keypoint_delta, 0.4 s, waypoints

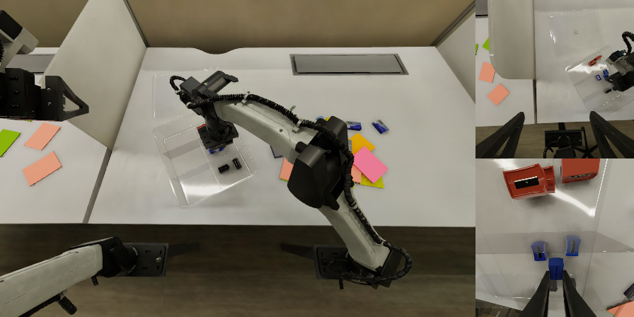R -63 509 275, -5 100 4, 91 3 42, 18. L -340 257 222, 3 89 46, 100 -1 -4, 94. Camera 554, -1 91 41, 100 1 0

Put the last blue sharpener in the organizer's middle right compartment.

R499523498524503498500500486 L500500500
